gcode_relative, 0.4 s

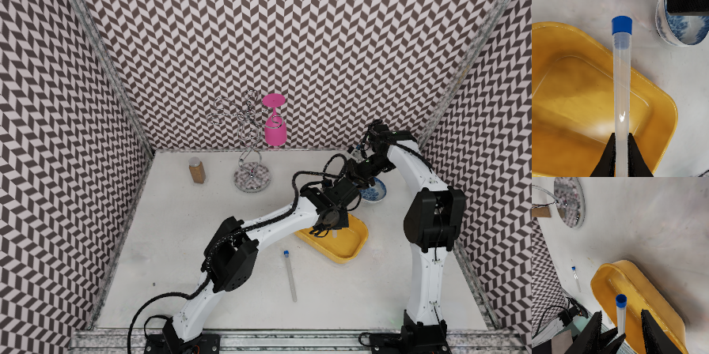R 445 -173 142, 1 60 -80, 1 -80 -60, 42. L 329 -136 104, 33 -34 -88, -11 -94 32, 12. Camera -111 68 878, 63 1 -78, 0 -100 -1

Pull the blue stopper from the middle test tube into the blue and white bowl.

T1 G91 G1 X-0.2 Y0.0 Z0.2 A0.0 B0.1 C0.0 S42.0
T2 G91 G1 X0.3 Y0.5 Z-0.7 A0.0 B0.0 C0.0 S0.0
